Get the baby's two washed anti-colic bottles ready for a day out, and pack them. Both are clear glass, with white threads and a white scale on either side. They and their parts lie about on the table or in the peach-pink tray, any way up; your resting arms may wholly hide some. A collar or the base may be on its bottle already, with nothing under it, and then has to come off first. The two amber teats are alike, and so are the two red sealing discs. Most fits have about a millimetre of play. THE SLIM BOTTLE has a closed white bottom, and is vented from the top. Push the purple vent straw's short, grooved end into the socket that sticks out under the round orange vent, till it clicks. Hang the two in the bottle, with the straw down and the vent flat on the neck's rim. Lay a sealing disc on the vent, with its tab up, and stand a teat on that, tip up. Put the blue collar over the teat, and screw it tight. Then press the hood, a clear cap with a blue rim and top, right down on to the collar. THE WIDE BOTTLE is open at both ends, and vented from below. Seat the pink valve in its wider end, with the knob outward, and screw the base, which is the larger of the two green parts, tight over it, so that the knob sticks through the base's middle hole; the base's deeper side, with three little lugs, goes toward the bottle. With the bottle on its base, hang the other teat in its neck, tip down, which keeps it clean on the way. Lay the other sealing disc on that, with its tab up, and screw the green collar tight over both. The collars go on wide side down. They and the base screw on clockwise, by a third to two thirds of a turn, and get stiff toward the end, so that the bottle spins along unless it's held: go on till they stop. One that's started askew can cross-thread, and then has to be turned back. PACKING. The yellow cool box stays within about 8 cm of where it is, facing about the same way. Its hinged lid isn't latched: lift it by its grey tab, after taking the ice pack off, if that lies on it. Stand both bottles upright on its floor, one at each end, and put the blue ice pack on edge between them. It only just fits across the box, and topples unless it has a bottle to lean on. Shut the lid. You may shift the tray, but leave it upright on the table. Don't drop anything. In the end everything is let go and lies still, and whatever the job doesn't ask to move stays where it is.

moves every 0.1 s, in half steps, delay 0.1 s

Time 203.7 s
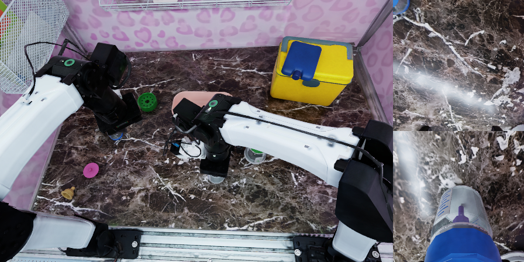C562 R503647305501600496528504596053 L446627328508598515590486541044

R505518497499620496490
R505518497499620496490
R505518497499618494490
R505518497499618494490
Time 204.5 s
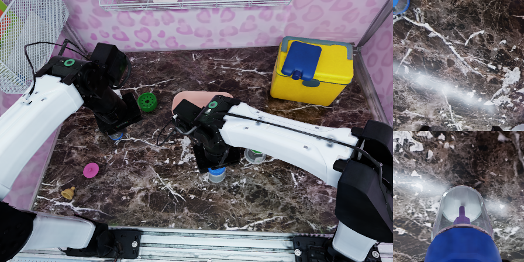C562 R504648303497600497598504517053 L446627328508598515590486541044

R501524496499620496490
R503524496497620495490
R503524496497620493490
R504524499497618493490
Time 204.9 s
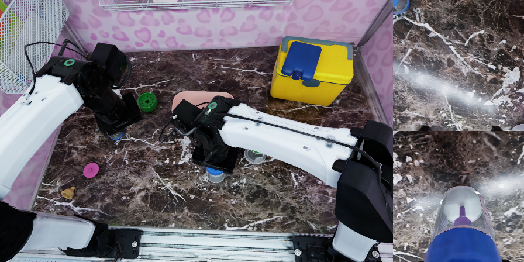C562 R503648303495600498593504462053 L446627328508598515590486541044

R504524499497618493490
R506524499497618493490
R509524497497588491490
R509524495495556491490
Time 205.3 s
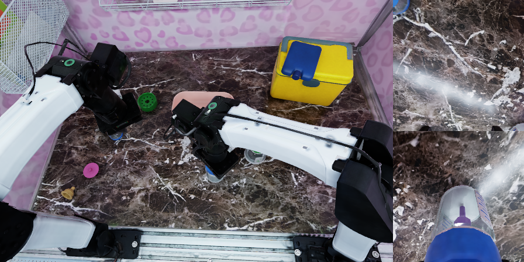C562 R501648303494600501560504420053 L446627328508598515590486541044

R511526494495530491490
R511526494495516491490
R500500500500500500490
R500500500500500500490
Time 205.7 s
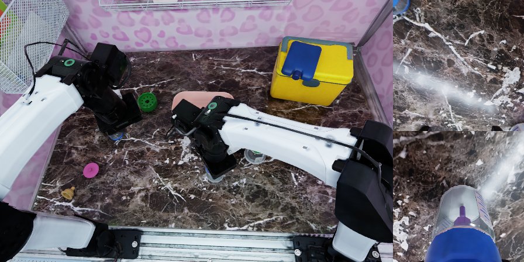C562 R501648303494600502547504412053 L446627328508598515590486541044

hold
hold
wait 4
R502480500500496500490 L500500500500498500537
R504458501500492500490 L500500500500498500537
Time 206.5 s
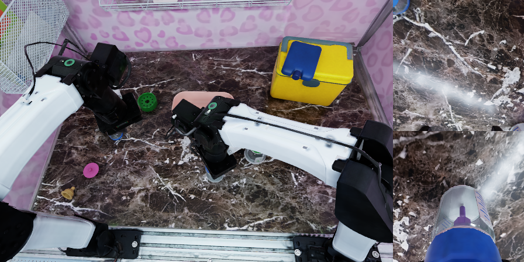C562 R501648303494600501547504412053 L446627328508598515590486541054

R508444503502482502490 L525498498491494492519
R509434508505474505490 L548494494480488485500
R515438510507462507490 L572490491471484479500
R520436515509454509490 L585490487464482474500
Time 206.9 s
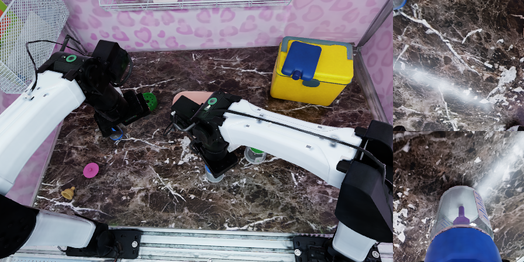C562 R501645302495600499554502416053 L448626329511599512588485545081

R519434517512446514490 L593490478458480471500
R517432519516442517490 L594490473454478468500
R514434516516440517490 L596488469451476468500
R516440515516440515490 L598486467451476468500
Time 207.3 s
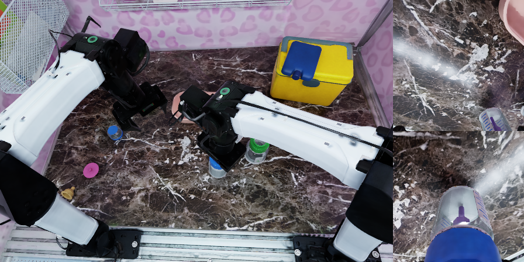C562 R505640305490600499572506431052 L461625330524597499582481555081

R518446513516440511490 L598486467449476467500
R520448513518440511490 L598484467449476467500
R520448511518440511490 L598484467447476467500
R521448509520440511490 L600482470447476467500
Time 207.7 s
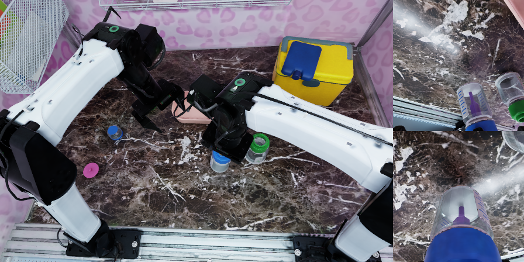C562 R508636307486599500587512453052 L475624329539591483572481567081

R520448511520440511490 L602480470447476467500
R518450511522438512490 L602478472447476467500
R518450513522438512490 L599476474449476467500
R518450511524440512490 L599476476449476467500
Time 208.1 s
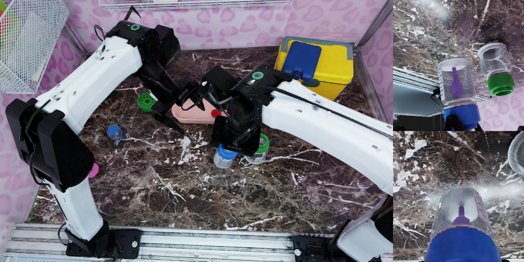C562 R512632308483598501596517479052 L488623327554579470562486577081

R518450511525440510490 L588476482454480470500
R516450511527440510490 L581478487460482473500
R515450510527440510490 L564480492469486477500
R516452511527440510490 L550484492475488482500
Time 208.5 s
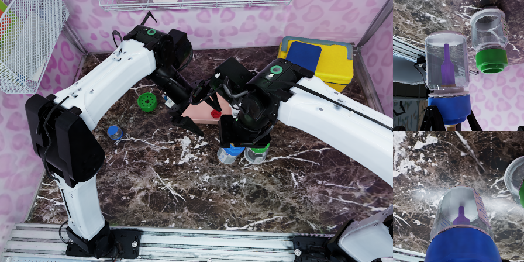C562 R516628310480598503598520507052 L499621325565566463553494584081

R517450509529440511490 L535488494480492487500
R517450509529440511490 L523494494483496491500
R515450507531440509490 L515500492487498494500
R513450508531442509490 L513502492489500494500
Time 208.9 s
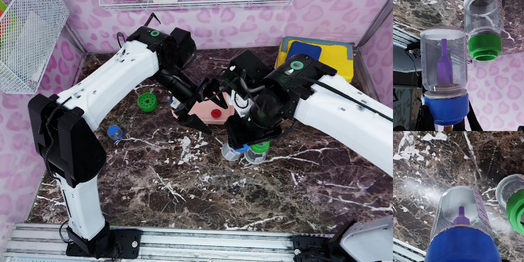C562 R519625311477597505592520534052 L503620325570561463550496587081

R507458507525456508490 L513502492489500494500
R505460507525460510490 L512502490488500496500
R505462507523462510490 L509504491490500496500
R505460507525462510490 L507504493492500499500
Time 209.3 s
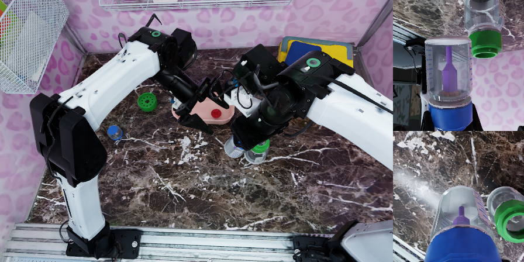C562 R522622312475597507582517554052 L504620325571559462549497587081

R505456509527464510490 L503502496
R505456507527462510490
R501460506523470510490
R499462508521476509490
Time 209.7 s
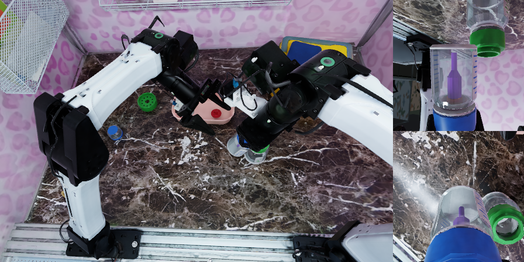C562 R524620312474596508572514568052 L504620324572557460549499587081

R497466506519480509490
R495468505516484511490
R495468505515490510490
R493468507514494512490
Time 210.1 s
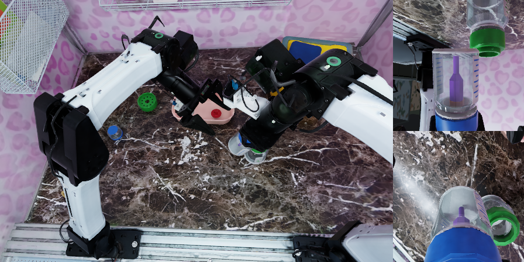C562 R525620312473596509566511574052 L504620324572557460549499587081

R493468507512496512490
R493470507512496512490
R491472509513498510490
R491480509509498508490
